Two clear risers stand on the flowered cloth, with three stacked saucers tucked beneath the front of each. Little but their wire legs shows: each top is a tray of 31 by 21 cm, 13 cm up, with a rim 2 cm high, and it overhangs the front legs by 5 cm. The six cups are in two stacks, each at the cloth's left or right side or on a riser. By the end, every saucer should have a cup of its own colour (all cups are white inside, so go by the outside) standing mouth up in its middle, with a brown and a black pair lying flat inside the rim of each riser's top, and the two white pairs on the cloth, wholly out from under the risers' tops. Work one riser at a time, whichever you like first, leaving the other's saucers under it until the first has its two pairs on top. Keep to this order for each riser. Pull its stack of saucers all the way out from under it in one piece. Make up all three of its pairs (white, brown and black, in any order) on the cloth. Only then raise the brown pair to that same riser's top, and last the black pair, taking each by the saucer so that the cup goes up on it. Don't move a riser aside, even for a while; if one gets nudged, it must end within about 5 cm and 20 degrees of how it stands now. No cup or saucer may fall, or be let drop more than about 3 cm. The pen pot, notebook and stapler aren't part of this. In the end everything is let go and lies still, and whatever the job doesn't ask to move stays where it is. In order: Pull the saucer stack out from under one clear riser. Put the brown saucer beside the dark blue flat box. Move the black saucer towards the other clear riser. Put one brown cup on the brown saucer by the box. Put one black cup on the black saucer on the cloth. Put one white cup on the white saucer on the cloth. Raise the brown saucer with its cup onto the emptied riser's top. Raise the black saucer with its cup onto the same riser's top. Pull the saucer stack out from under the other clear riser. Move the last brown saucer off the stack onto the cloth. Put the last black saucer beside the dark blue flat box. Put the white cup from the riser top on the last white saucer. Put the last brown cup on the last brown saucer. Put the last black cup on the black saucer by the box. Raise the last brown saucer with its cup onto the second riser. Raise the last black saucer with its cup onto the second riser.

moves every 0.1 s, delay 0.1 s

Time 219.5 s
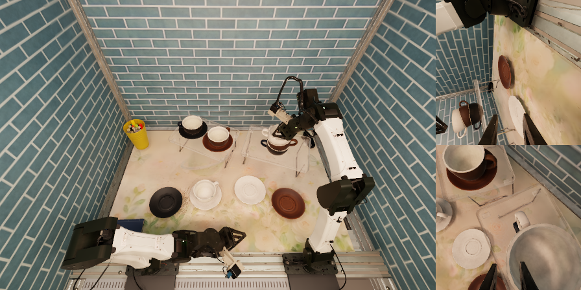C550 R562650396459581541569499573028 L527692302587541528462591487027

hold
L499502500
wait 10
R498513503
R497526506499500500500
R497534506498500500500
R496533508499500500500
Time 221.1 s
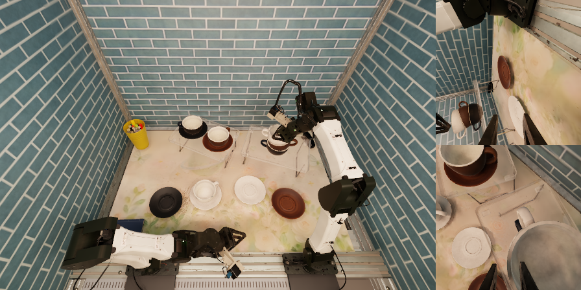C550 R562655395459583539569500573028 L527692302587541528461591487027

R496519507500500501500
R496506504
R497499501501500501493
R497500498500500501493
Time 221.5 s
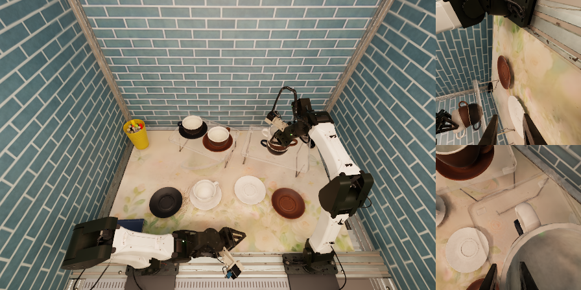C550 R562662397459583538569501573027 L526692302587541528461591487027

R497500499499500501495
R497501498
R497501498
R497501498
R497501498499500500480
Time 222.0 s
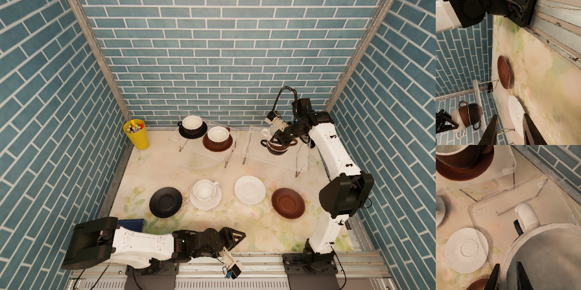C550 R562662397459583538569501573021 L526692302587541528461591487027

R497501498499500500480
R500501498499501500491
R500501499499500500490
R500501499499500500490
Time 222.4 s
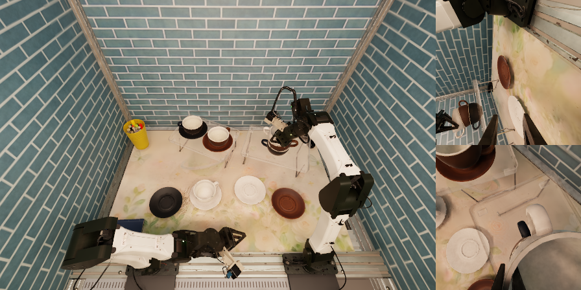C550 R561662397459583538569501573011 L526692302587541528461591487027

R499491500500500500490
R499481501502499501490
R504473499502499500490
R509470501503498500490
R511471501503500500490
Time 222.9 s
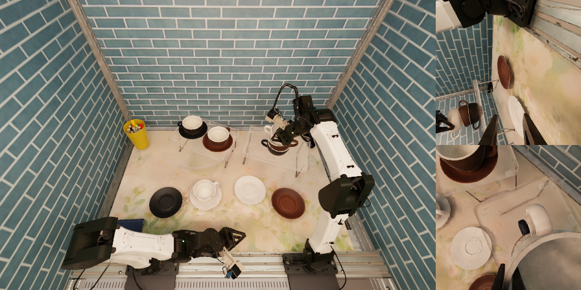C550 R562655395459583538569501573011 L526692302587541528461591487027

R511473502
R496468491505504501490
R480462480508507502490
R471468470508508502490
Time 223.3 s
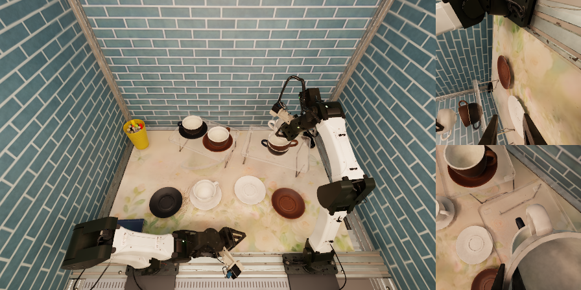C550 R563649393460583539571501571011 L526692302587541528461591487027

R467466466510506503490
R475468476512506504490
R479482487513506504490
R477496493512505503490
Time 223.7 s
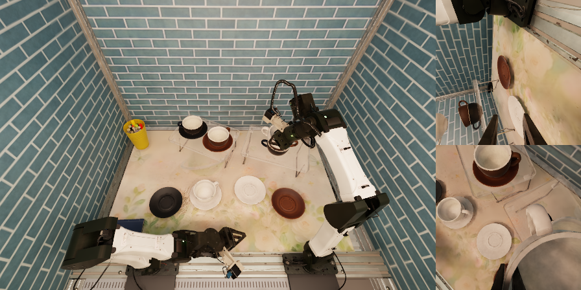C550 R552643377460582541573501568011 L526692302587541528461591487027

R476502497511503503490
R475504502512502503490
R476505506514501504490
R479504507514501505490
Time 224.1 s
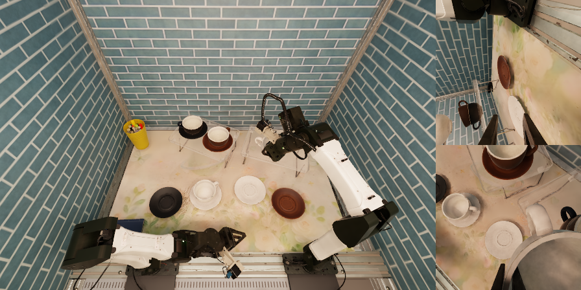C550 R545651370461584539573502568011 L526692302587541528461591487027

R478507507514501505490
R478508509514501506490
R478509509514501506490
R479512510514501506490
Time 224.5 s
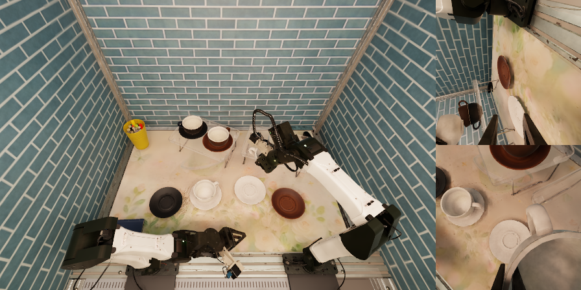C550 R539664364460584538572502570011 L526692302587541528461591487027

R479513512514501506490
R480512512514502507490
R480512514514502507490
R481513515514502507490
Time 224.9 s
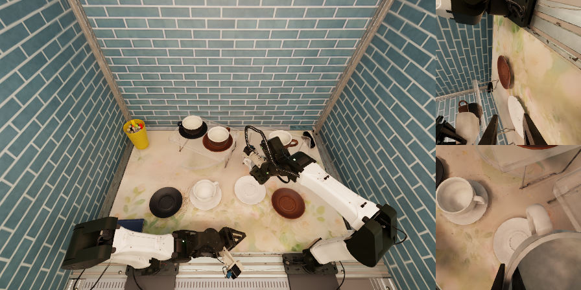C550 R535677360460584537571503570011 L526692302587541528461591487027

R481511516514502507490
R482513516513501507490
R482515517513500507490
R482515518513500507490
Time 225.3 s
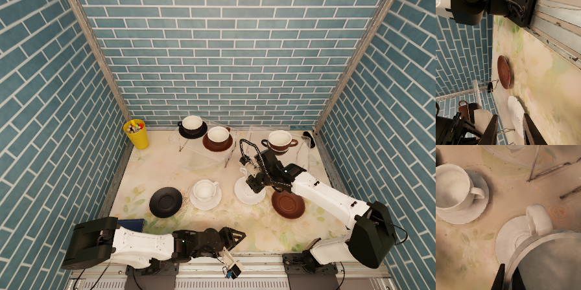C550 R533688358460583538571503570011 L526692302587541528461591487027

R483519516512499506490
R484520516510499505490
R486514517509499504490
R489511517509500503490
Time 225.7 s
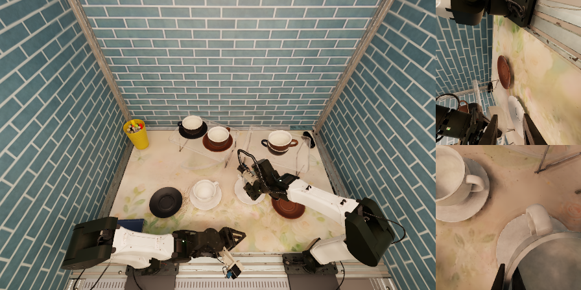C550 R532699356459583537570503572011 L526692302587541528461591487027

R491507516509500502490
R493507515508500502490
R494507514507500501490
R494503515507500501490
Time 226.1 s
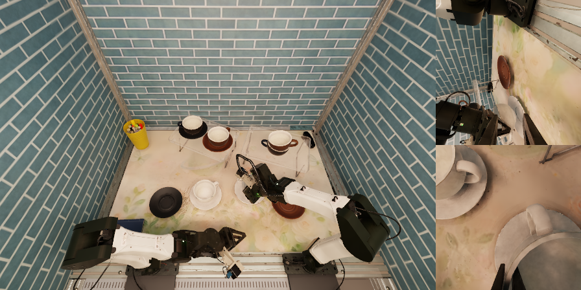C550 R532706356460584537570502572011 L526692302587541528461591487027

R492499516508500502490
R491497518509500504490
R492498515508500503490
R493500513506500502490
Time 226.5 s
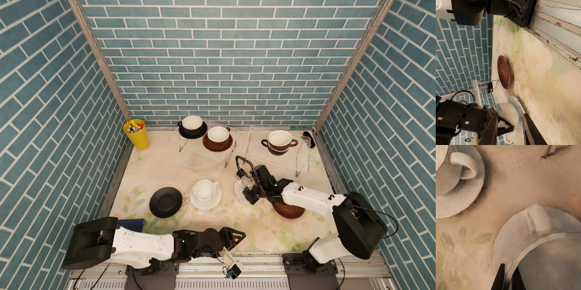C550 R532707356460584537570502572011 L526692302587541528461591487027

R494500511505500502490
R494501510504501502490
R494500510504500502490
R493498511505500502490
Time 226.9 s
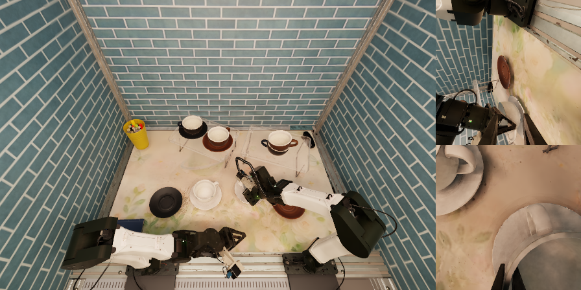C550 R532710355460585536570503571011 L526692302587541528461591487027

R493496512505500502490
R493495512506500502490
R493495512506500503490
R493495512506500503490
